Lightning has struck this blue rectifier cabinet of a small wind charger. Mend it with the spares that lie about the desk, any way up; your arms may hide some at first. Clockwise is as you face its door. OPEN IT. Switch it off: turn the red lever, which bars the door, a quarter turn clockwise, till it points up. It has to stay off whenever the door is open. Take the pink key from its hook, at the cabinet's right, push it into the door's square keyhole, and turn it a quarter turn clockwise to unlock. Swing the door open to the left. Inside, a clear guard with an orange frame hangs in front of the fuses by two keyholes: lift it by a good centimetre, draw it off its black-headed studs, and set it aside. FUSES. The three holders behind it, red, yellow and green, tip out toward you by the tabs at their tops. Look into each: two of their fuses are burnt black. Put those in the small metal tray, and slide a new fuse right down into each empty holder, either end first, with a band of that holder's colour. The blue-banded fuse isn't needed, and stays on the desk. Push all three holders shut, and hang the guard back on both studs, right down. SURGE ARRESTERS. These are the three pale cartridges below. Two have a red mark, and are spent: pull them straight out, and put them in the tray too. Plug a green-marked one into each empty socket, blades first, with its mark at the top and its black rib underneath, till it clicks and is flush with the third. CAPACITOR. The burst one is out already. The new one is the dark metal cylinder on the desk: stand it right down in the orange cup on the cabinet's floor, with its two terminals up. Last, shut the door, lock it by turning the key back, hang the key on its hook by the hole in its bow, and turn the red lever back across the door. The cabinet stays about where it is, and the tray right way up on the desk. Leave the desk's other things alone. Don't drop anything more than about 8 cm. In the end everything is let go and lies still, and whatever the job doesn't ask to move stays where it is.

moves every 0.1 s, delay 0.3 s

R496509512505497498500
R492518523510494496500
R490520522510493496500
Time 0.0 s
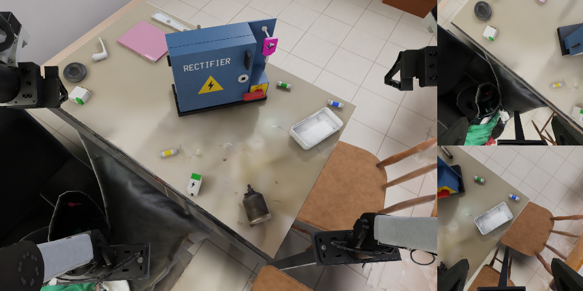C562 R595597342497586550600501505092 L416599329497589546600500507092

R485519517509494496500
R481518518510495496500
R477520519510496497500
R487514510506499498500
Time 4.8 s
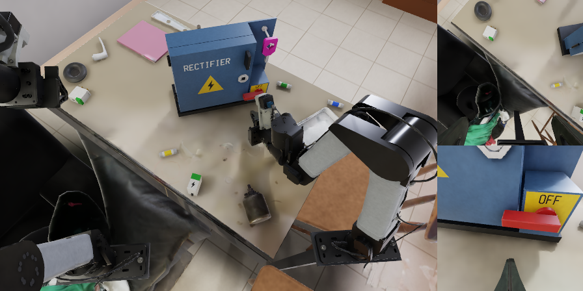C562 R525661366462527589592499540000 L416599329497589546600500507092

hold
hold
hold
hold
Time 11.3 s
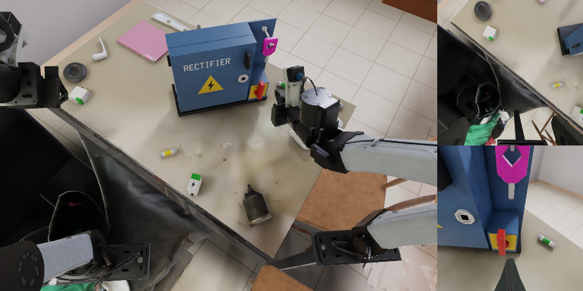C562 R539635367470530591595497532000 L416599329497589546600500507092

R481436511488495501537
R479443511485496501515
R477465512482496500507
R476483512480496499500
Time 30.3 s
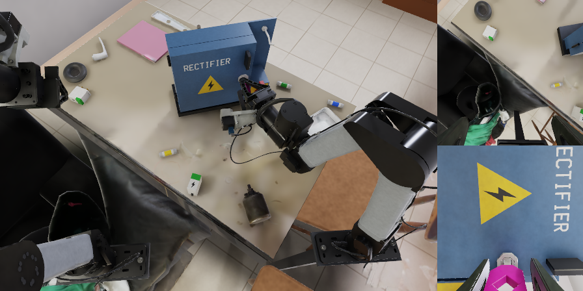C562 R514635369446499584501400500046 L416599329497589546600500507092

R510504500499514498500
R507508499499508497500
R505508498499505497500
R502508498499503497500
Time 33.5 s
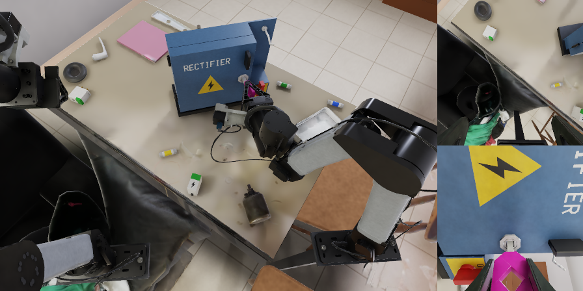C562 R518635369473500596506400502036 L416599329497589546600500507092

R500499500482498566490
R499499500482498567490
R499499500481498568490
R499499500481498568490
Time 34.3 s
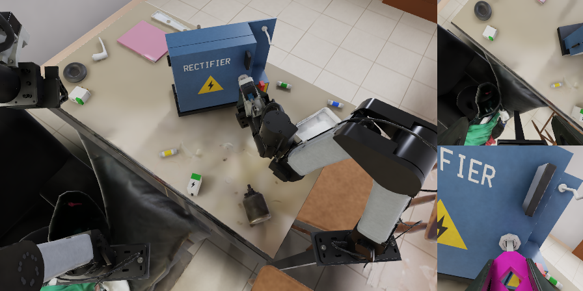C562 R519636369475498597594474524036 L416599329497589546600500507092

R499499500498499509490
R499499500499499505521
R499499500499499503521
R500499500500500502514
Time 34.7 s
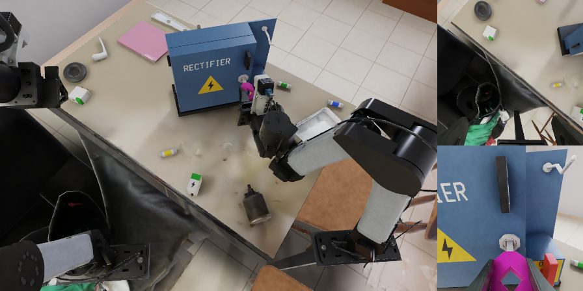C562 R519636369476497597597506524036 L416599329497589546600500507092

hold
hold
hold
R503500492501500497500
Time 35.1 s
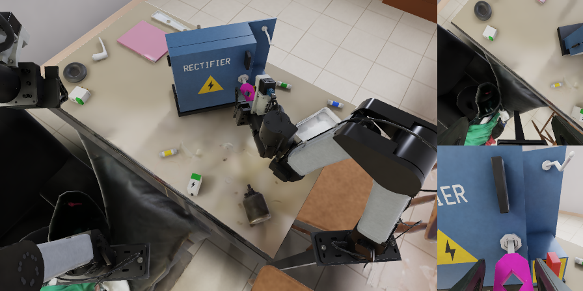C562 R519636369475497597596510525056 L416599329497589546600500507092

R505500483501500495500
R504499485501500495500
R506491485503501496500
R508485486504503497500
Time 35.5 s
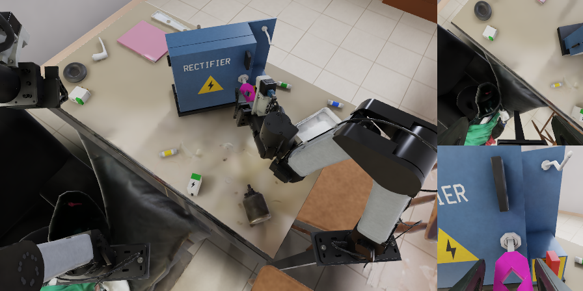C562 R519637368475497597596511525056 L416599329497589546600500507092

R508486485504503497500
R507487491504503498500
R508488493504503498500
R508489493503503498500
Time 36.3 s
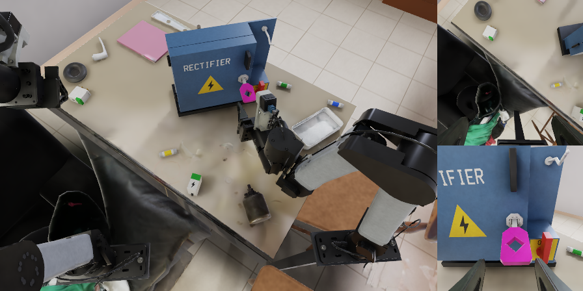C562 R520639359472500596596503528056 L416599329497589546600500507092

R506488495503503499500
R506489498503503499500
R505489500503503499500
R505491500502503499500
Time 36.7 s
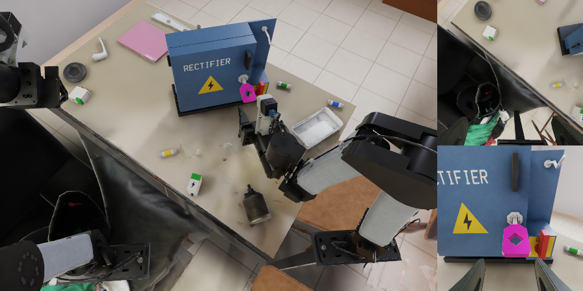C562 R521639356472499596596501528056 L416599329497589546600500507092

R504491500502502500500
R504491500
R503493500
R503496500
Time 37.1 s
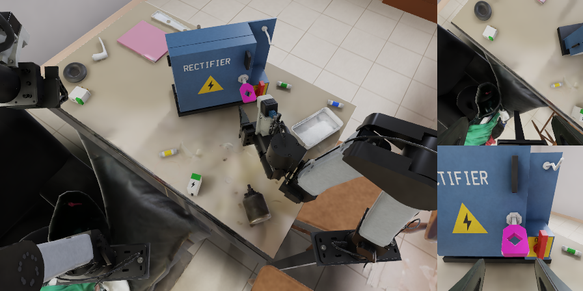C562 R521638356473499596596500527056 L416599329497589546600500507092

R502498501
hold
hold
hold
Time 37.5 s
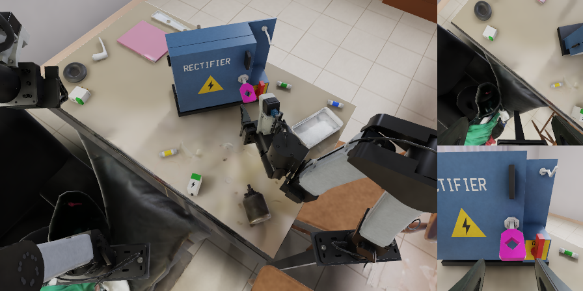C562 R522636356474497596597500526056 L416599329497589546600500507092

R499501509501500500500
R498503517503501500500
R497503516
R493507518
R491504517502498500500
R490503518503498501500
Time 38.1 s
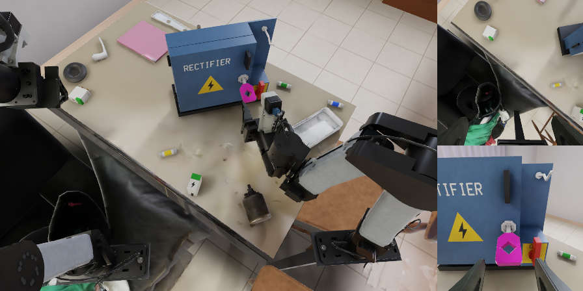C562 R523636357476495597597500524056 L416599329497589546600500507092

R490505513502497500500
R491506512
R491504512502498500500
R491504514
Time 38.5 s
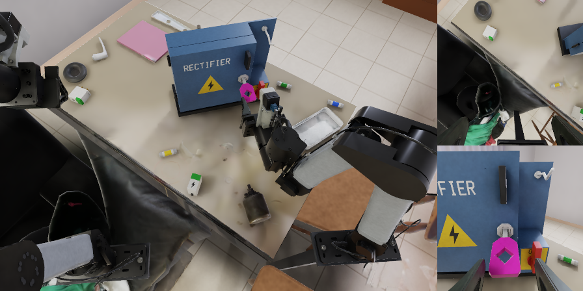C562 R523636361477493597597500523056 L416599329497589546600500507092

R491505513
R492505514502498500500
R493504511
R494505508
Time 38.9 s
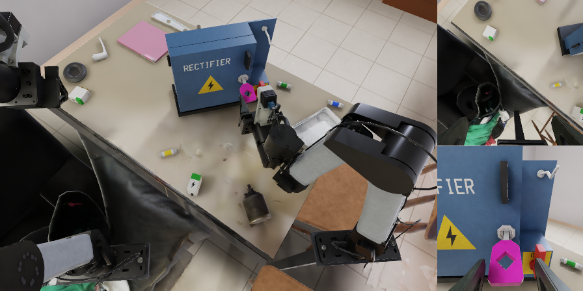C562 R522637364477492597597499523056 L416599329497589546600500507092

R494504506
R494503506
R494503506
R494503506
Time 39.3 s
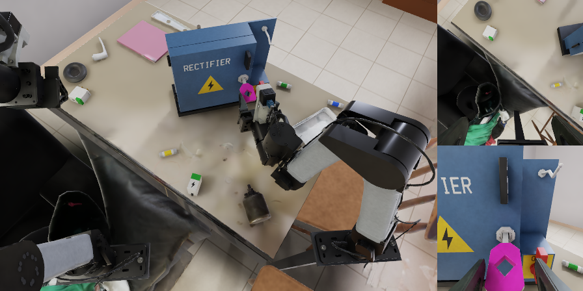C562 R522637366476491597597499524056 L416599329497589546600500507092

R496503504
R497502502
R498501501
hold
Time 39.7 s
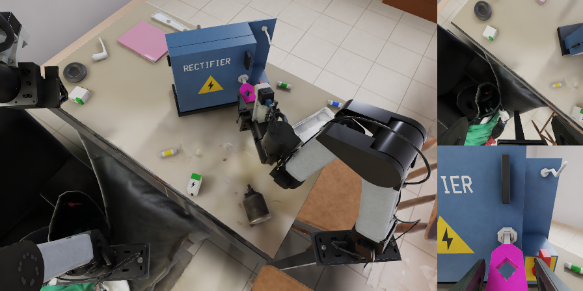C562 R521638367476490596597499524056 L416599329497589546600500507092

hold
hold
R501500500500500500468
R501500500500500500468
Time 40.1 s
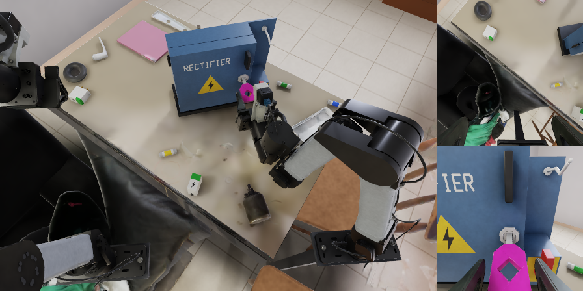C562 R520638367475490596597499525056 L416599329497589546600500507092

R500500500500500500485
R501500500500500500489
R501500500500500500489
R501500500500500500489
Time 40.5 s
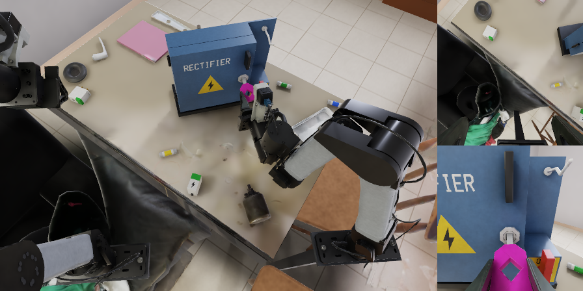C562 R520638367474490596597499526036 L416599329497589546600500507092

R500499500495501499490
R499497500490501498490
R499493501487501498490
R499493501487501500490
R499495501489501501490
R499497502491501502490
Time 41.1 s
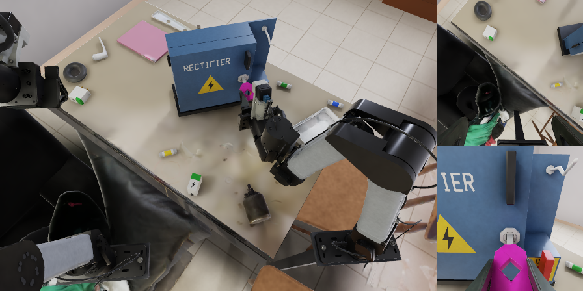C562 R520637368475497597597497525036 L416599329497589546600500507092

R499498503494500502490
R499499503496500502490
R500500502498500502490
hold
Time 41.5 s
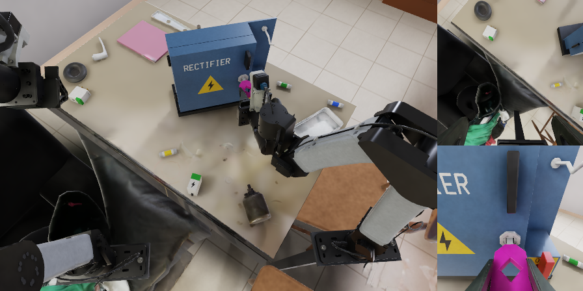C562 R519636369476509597597497524036 L416599329497589546600500507092

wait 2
R500500501497500507490
R500500501496500512490
R500500501494499516490
R500500501494499518490
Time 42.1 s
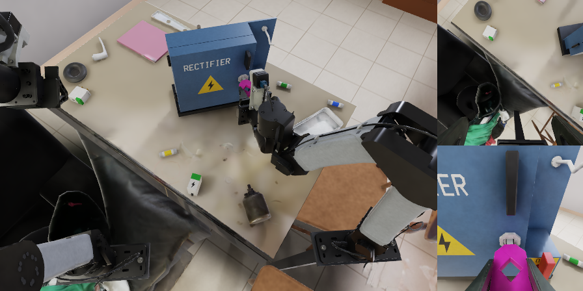C562 R519636369476510597597498524036 L416599329497589546600500507092

R500500501494498519490
R500500501494498520490
R500500501495498516490
R500500501495498513490
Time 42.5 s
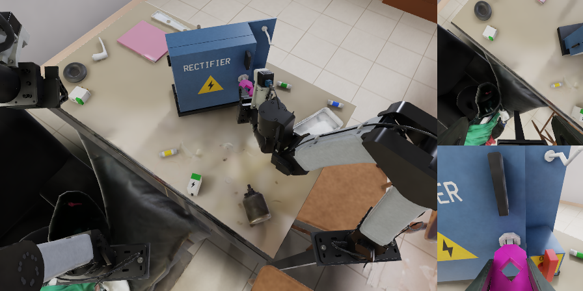C562 R519636369476510597597510523036 L416599329497589546600500507092

R500501501496498512490
R500500501496498511490
R499501499498498504490
R497501498500498496490
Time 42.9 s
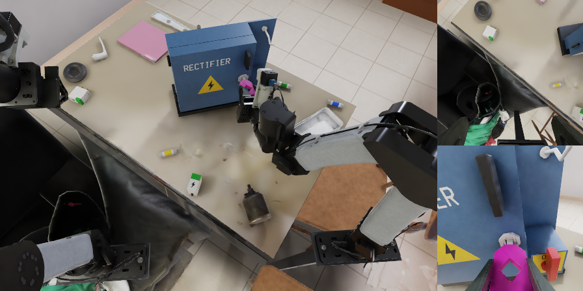C562 R519636369475510596596517523036 L416599329497589546600500507092

R497500498502498490490
R498501498503499484490
R498500498503499487521
R497500499502499491521
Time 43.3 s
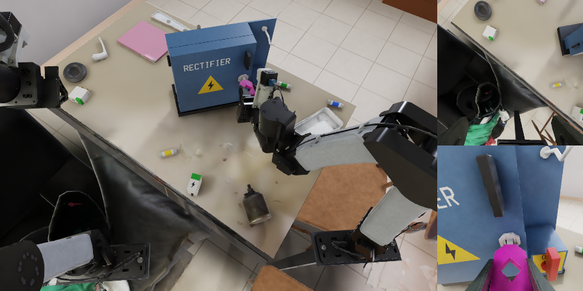C562 R519636369475510596596515523036 L416599329497589546600500507092

R497500499501499495514
R497500499
R497500498
R497500498
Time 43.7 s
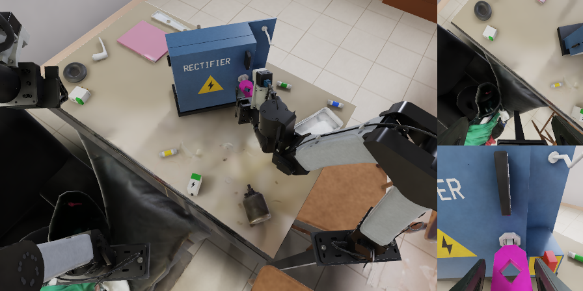C562 R519636369475511596597504525056 L416599329497589546600500507092

R500498491
R503496483499500500500
R505494478
R510491477
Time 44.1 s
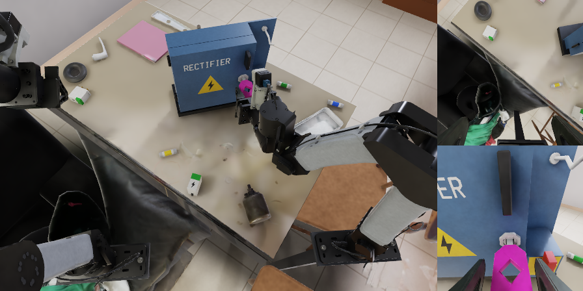C562 R519636369475511596597502525056 L416599329497589546600500507092

R512492480500503502500
R512496485500503501500
R511498487500503502500
R511498488
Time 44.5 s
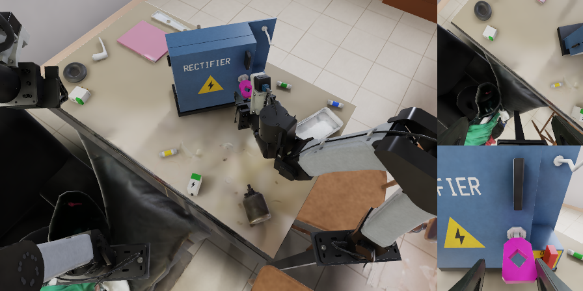C562 R518635364473512596596501527056 L416599329497589546600500507092

R510497486
R510495486500502502500
R511496486
R511498488499502502500
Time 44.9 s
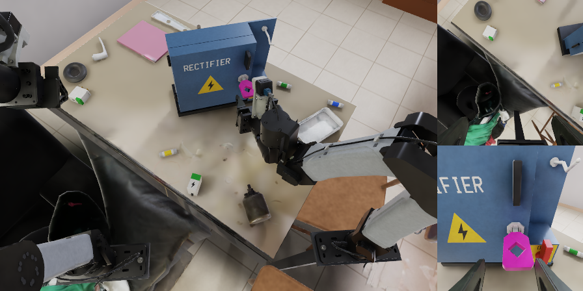C562 R519635361474512596596501526056 L416599329497589546600500507092

R510499491499502502500
R509500493499502502500
R508500493
R508500493
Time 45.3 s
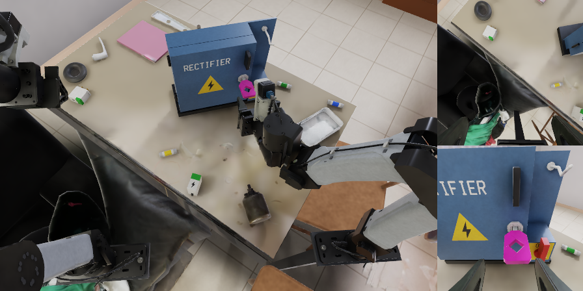C562 R520633359474511596596501526056 L416599329497589546600500507092

R508500494
R506500496
R504501498
R502501498
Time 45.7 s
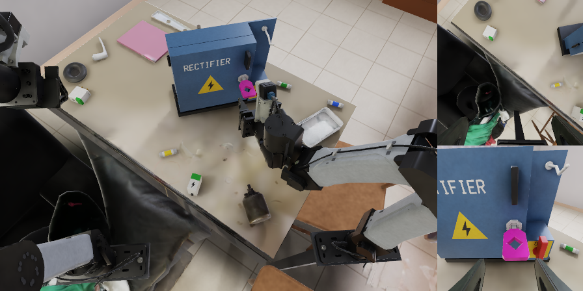C562 R521633358474512596597501526056 L416599329497589546600500507092

hold
hold
hold
hold
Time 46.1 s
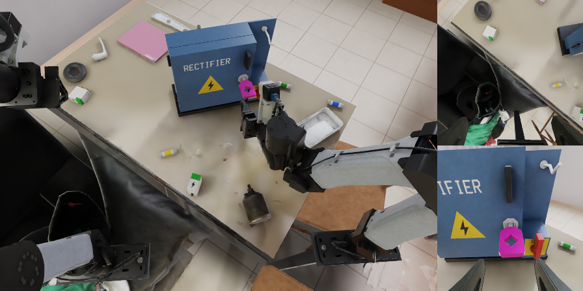C562 R522633357475512596597503525056 L416599329497589546600500507092

R500478502
R501457505
R498431508501500503500
R494416510502500506500
R495422512496500504474
R495429513491499503474
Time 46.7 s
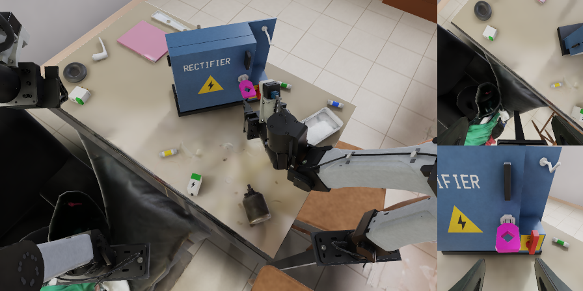C562 R523630356476518595597498525056 L416599329497589546600500507092

R494449513488499503488
R492466512486498503500
R491492512486498503500
R489509514488498502500
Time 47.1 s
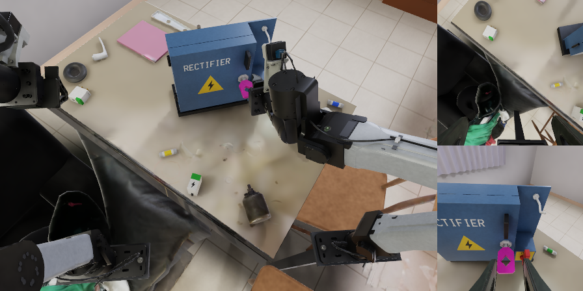C562 R523612358479527594597495524031 L416599329497589546600500507092

R489519513489498501500
R490514511492498501500
R490505513496499503500
R491500515498499503500
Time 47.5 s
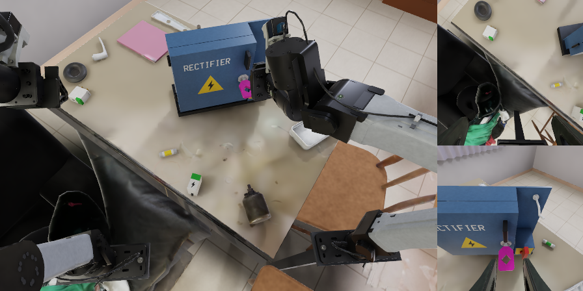C562 R523608360479543588597497524031 L416599329497589546600500507092

R492500516
R492500516
R492499515
R492499516
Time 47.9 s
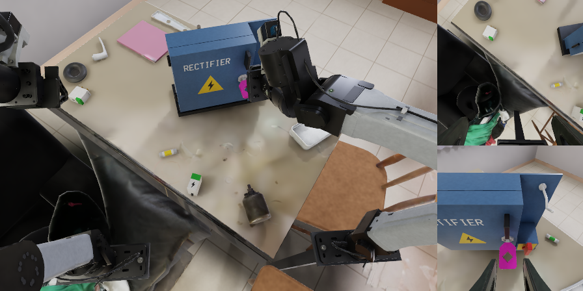C562 R522612361479548585597498525031 L416599329497589546600500507092

R492498515
R493497513
R493495511
R494493510
